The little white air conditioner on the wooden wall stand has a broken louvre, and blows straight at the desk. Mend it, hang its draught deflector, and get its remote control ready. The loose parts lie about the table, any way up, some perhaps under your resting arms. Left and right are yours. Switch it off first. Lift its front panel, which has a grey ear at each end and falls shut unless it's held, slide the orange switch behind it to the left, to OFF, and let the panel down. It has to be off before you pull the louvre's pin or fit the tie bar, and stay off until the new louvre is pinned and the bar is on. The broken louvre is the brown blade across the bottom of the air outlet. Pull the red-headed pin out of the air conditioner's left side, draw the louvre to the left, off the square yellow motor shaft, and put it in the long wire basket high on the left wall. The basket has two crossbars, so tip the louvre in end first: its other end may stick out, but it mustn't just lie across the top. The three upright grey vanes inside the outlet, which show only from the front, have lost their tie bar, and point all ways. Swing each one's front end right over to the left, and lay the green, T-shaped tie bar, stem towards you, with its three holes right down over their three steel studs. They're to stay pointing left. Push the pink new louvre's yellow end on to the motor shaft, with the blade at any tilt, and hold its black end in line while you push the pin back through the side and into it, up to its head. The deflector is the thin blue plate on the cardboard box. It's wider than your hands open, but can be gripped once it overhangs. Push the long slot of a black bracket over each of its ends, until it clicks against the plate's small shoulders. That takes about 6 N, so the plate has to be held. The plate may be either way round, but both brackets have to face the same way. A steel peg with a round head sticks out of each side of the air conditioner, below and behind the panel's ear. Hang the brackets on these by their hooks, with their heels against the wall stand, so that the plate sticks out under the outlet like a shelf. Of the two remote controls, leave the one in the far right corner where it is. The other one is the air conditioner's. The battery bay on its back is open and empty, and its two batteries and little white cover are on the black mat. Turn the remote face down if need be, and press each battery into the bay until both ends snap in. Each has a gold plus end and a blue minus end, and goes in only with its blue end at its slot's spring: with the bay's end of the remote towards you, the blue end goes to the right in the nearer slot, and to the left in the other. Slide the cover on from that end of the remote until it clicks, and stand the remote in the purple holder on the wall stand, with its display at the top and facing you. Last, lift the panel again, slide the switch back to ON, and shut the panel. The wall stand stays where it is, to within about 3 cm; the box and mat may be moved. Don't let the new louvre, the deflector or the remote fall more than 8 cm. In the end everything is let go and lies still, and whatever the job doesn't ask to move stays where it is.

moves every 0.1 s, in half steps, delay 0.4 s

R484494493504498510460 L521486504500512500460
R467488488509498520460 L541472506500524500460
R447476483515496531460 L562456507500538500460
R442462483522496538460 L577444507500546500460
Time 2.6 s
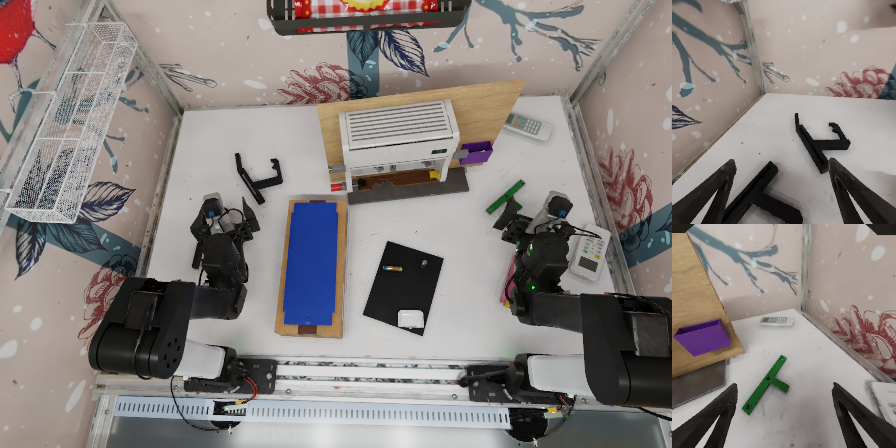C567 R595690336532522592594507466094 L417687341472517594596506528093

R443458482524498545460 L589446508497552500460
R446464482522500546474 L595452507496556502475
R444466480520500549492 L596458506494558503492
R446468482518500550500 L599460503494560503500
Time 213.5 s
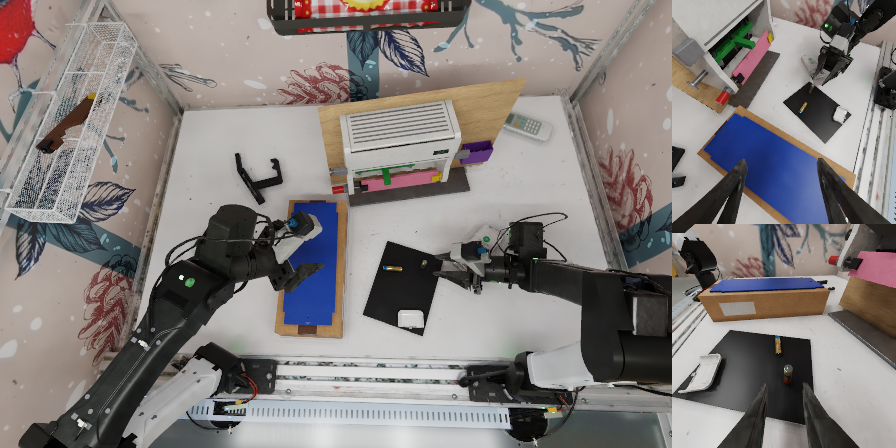C567 R538702305406530518518500598035 L475666304567564536548500412070

R490518507498506496500 L499496501
R492518506497506497500
R490518504497504497500 L500496500
R490516507497504497500 L500496500
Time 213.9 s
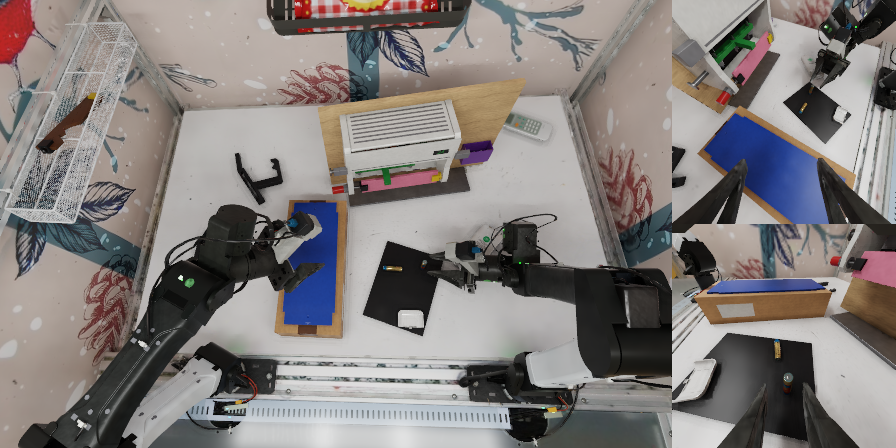C567 R536703306406529518519499598035 L475666304567564537548500412071

R492512503 L499496501
R496510499
R500510497
R501510499
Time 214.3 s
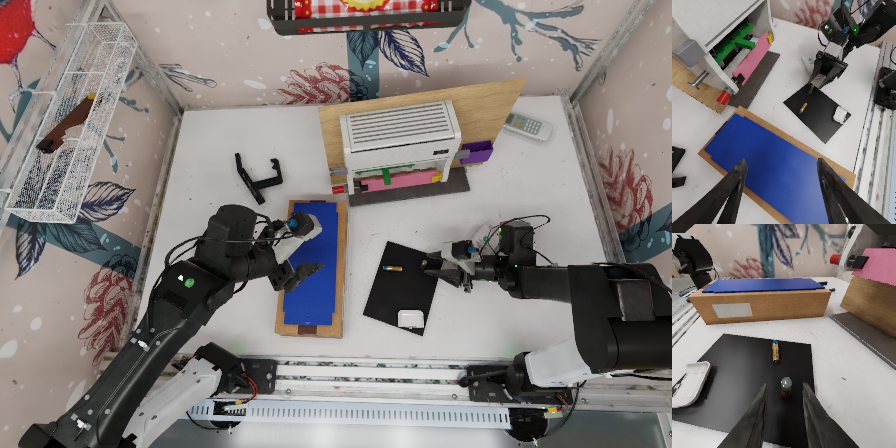C567 R534704307406529519519499598035 L475666304567564537548500412071

R501508499
R501508499
R501508499
R501508499
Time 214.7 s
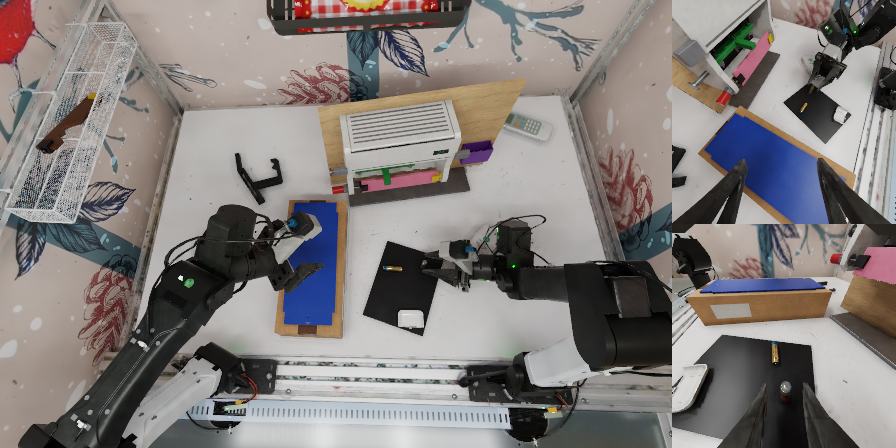C567 R533704307406529519519499598035 L475666304567564537548500412071

R501508499
R501508499
R500508497
R499506499
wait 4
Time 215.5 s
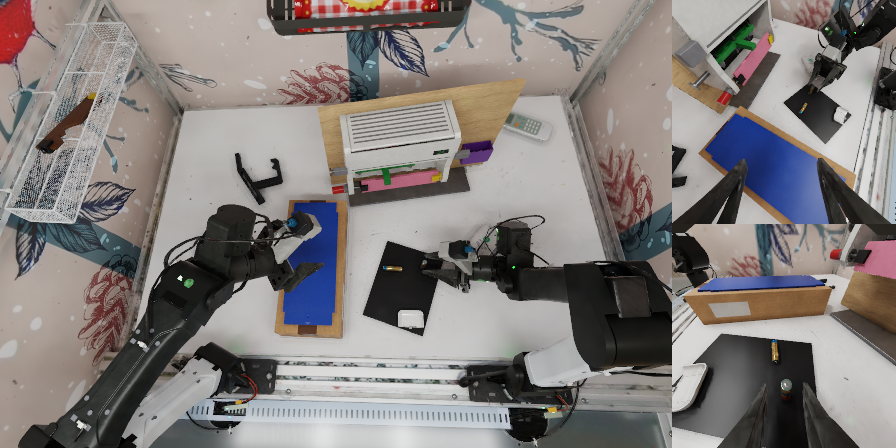C567 R534705307407531519521501598035 L475666304567564537548500412071

hold
R500502500500500500495
R500502500500500500495
R500502500500500500494
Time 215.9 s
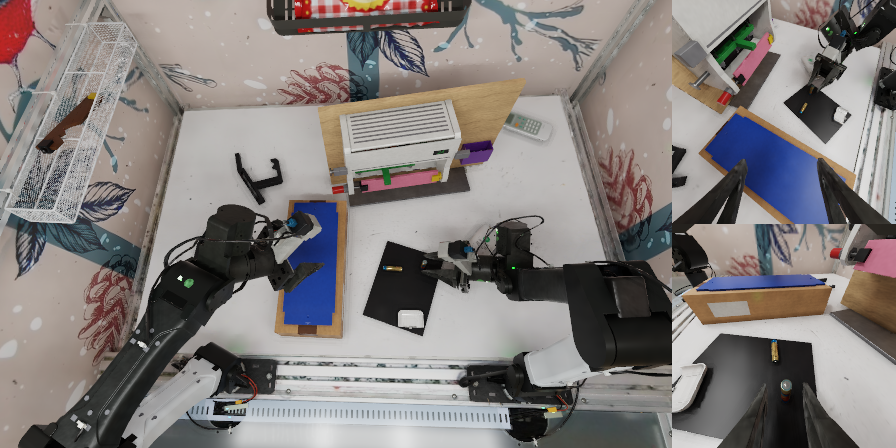C567 R533705307407531520521500598035 L475666304567564537548500412071

R501502499500500500494
R501502499499500501494
R501502499499500501494
R500502500499500501494
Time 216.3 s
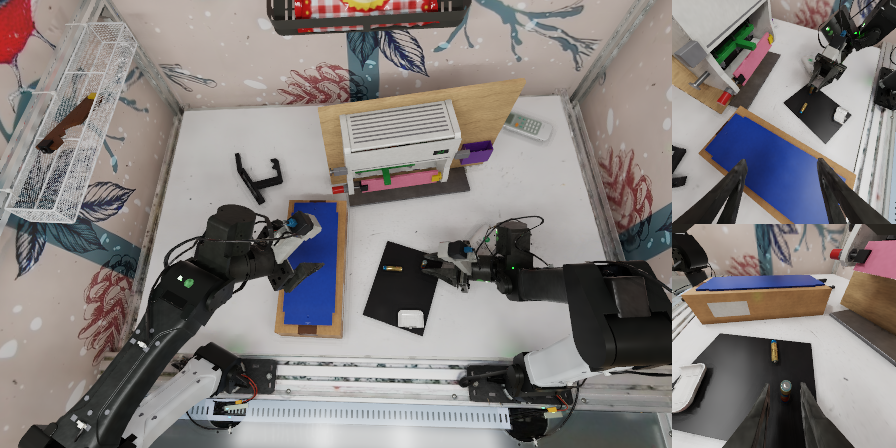C567 R533705307407531520521499598027 L475666304567564537548500412071

R501502499499500501494
R501502499499500501494
R500502497499498501494
R501502499499498501495
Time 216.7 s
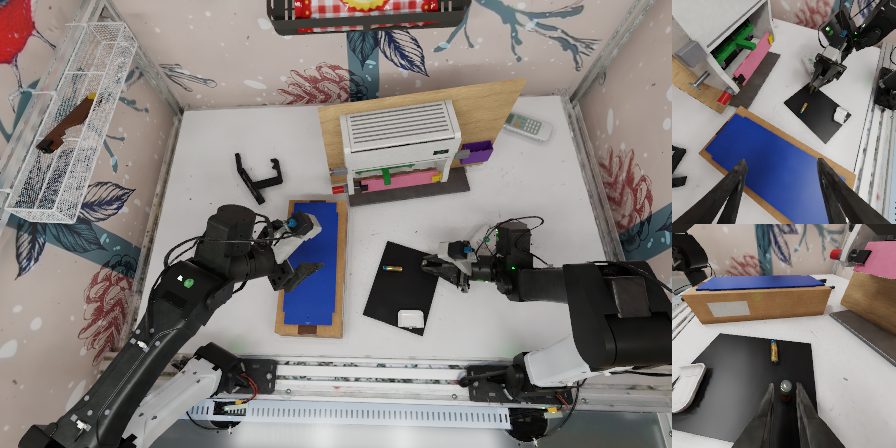C567 R533705307407530520521499598020 L475666304567564537548500412071

R501502499499500501495
R501502499499500501495
R501500499499500501495
R500500500499498501495
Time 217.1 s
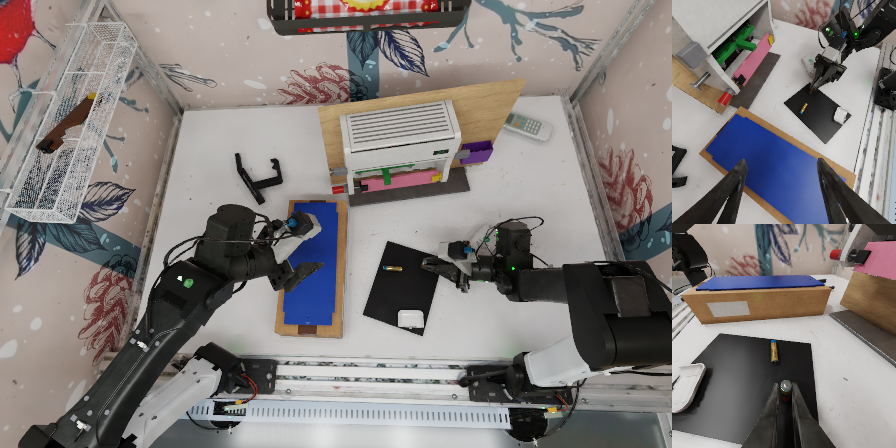C567 R533705307407530520521499598011 L475665304568564537548500412071

R500500500499498501495
R500500500499500501507
hold
hold
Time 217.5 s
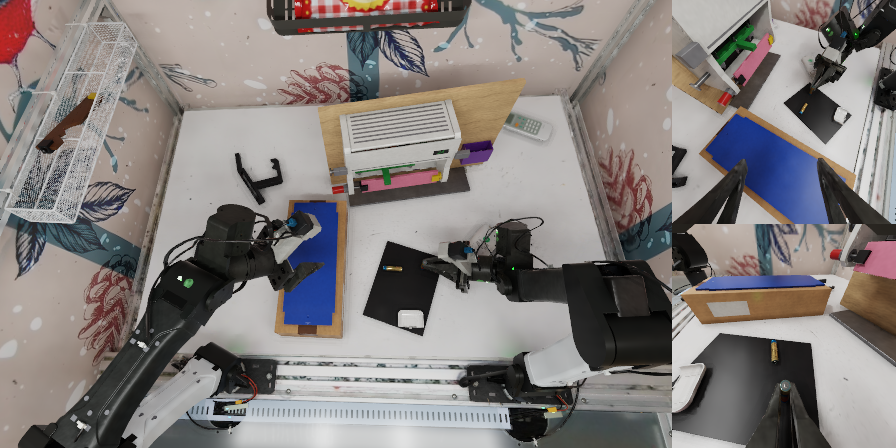C567 R533705307407530520521499598009 L475665304568564537548500412071

hold
hold
R502478504499500499500
R503452508
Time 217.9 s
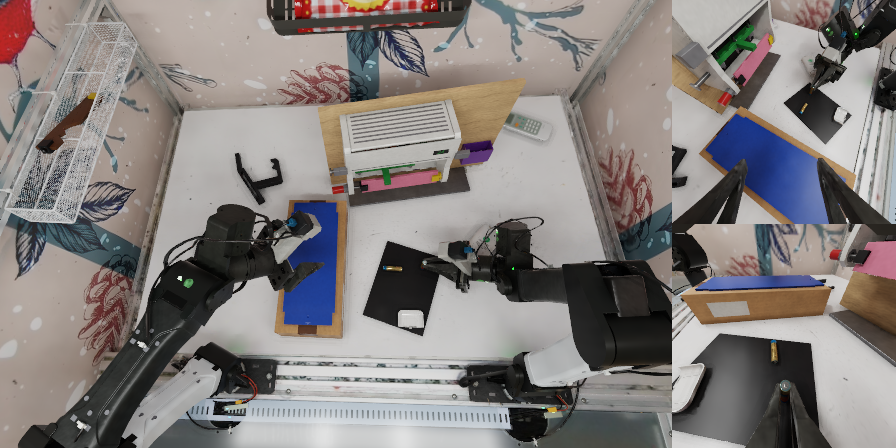C567 R533705307407530520521499598010 L475665304568564537548500412071

R507444513493504493500
R512446520488508486500
R519472512474514478500
R524492504464516471500
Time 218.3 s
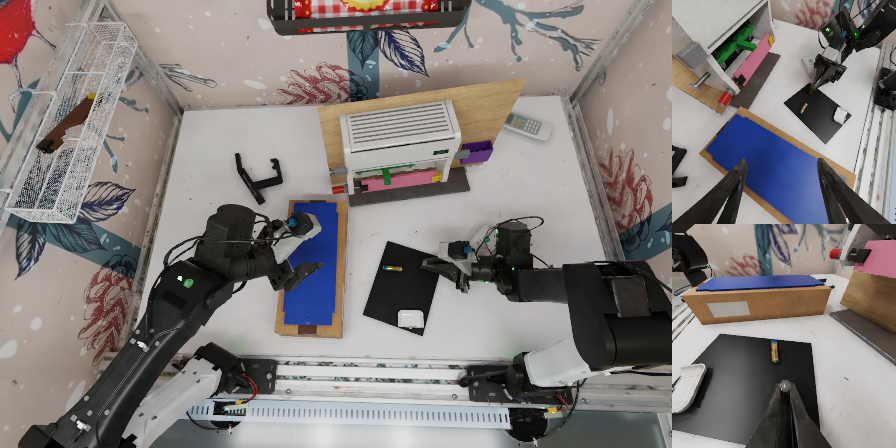C567 R533704307407531520521501598010 L475665304568564537548500412071

R527502498458518466500
R528502496457518464500
R530500492457516461500
R531500491458516460500
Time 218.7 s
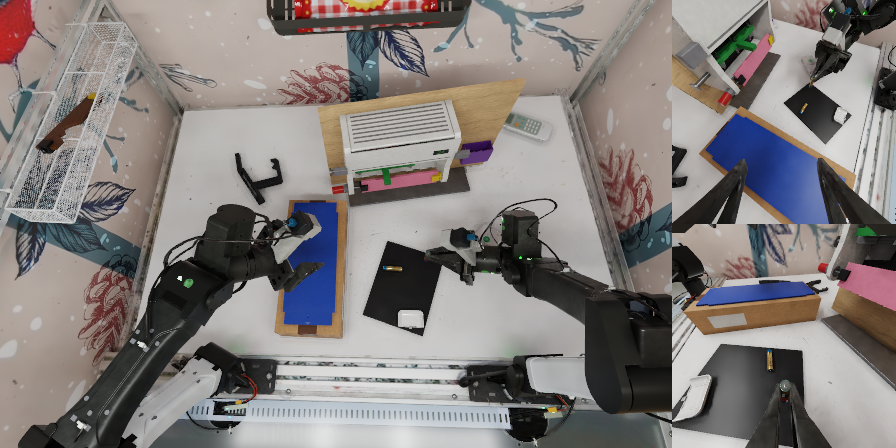C567 R535696310410538522526505596010 L475665304568564537548500412071

R532500489458516457500
R532500486458516457500
R534498485459514456500
R535500486461514454500
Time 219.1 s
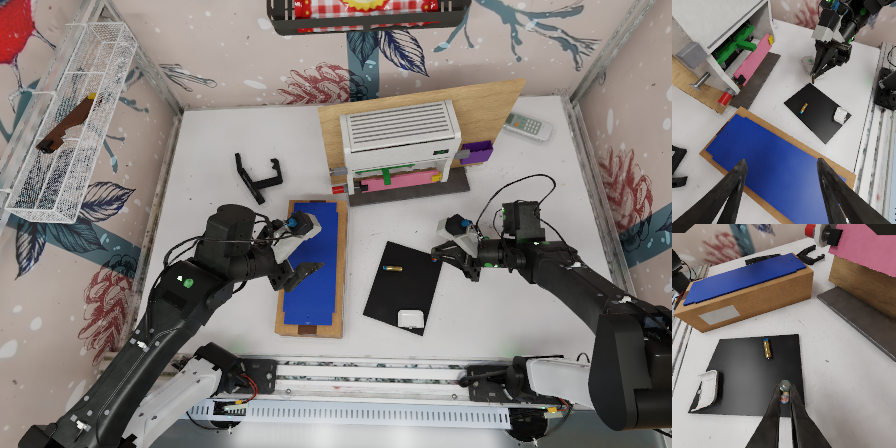C567 R538696311420557519535518592010 L475665304568564537548500412071

R538502486462514453500
R539502485463514451500
R541500486465514450500
R541498489466512449500
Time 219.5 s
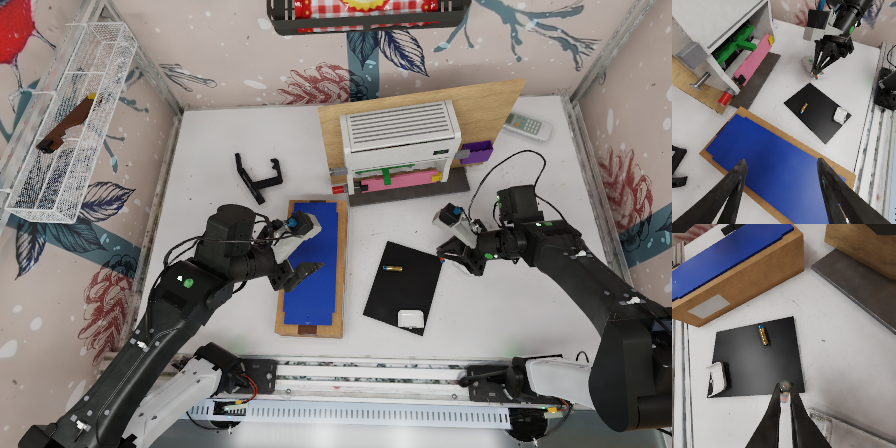C567 R542696311434574513545525586010 L475665304568564537548500412071

R542496490469512448500
R544496489472510446500
R545494488473510444500
R545492488474508443500
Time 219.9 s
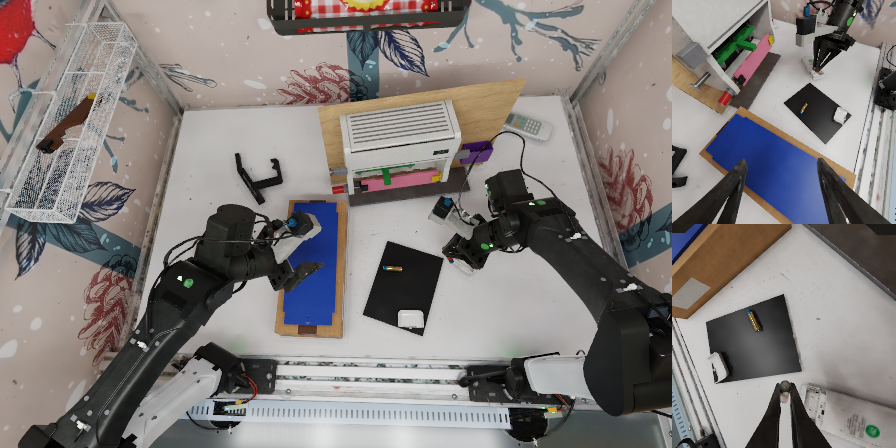C567 R545696311453588504555526579010 L475665304568564537548500412071

R549492489477506443500
R551488487477504443500
R551486485479502441500
R551484485479500441500
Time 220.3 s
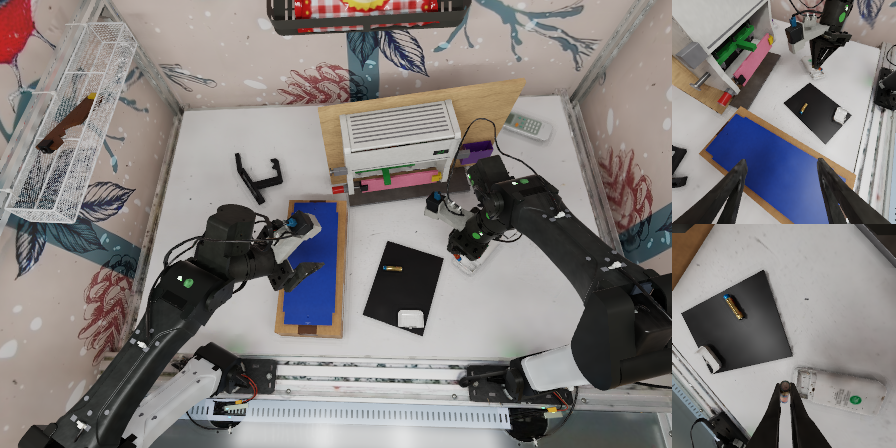C567 R549697312475597495564520574010 L475665304568564537548500412071

R548488482482500447500
R546490480483498451500
R538504478486498462500
R529512481489498473500
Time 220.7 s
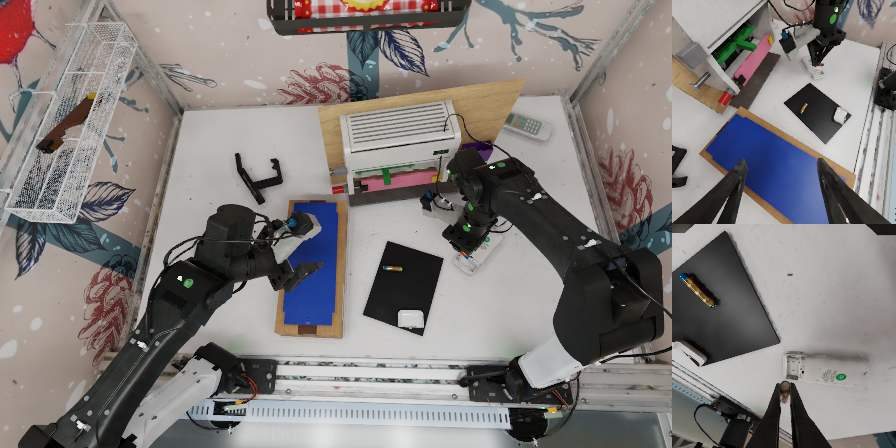C567 R553697313500599487569510572010 L475665304568564537548500412071

R522516482492498482500
R519518483491498486500
R515520484493498487500
R512518487493498490500
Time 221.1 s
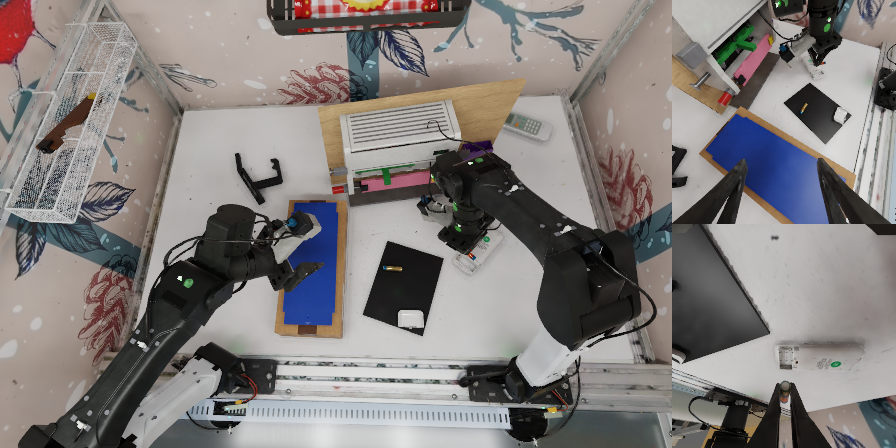C567 R556699312516597482569502572010 L475665304568564537548500412071

R512512487494498492500
R510510487496498493500
R508512486494498494500
R508512486493496493500
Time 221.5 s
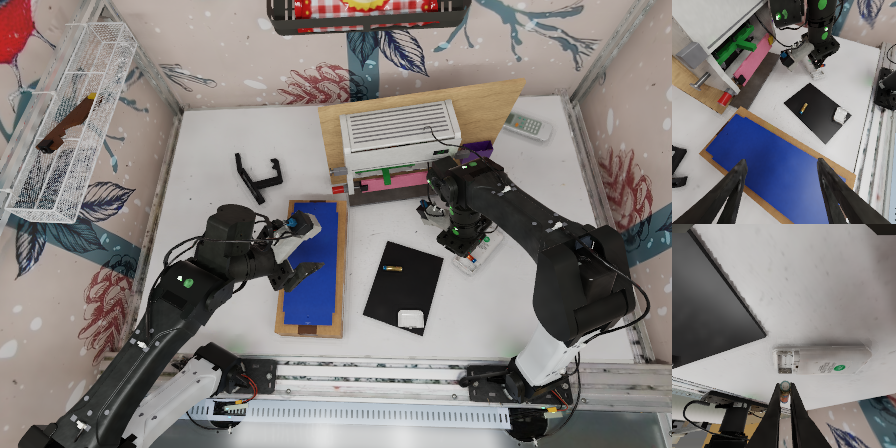C567 R556703312518596481570501572010 L475665304568564537548500412071

R511506486493496493500
R512500484493496493500
R514496483493496493500
R514494486493496493500
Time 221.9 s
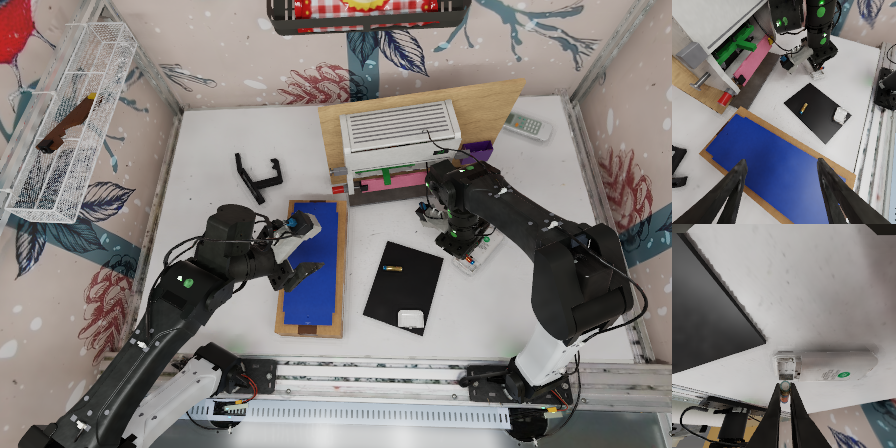C567 R556705312518597482570500571010 L475665304568564537548500412071

R514494486493496493500
R514494486493498493500
R514494486493498493500
R514494486493496493500
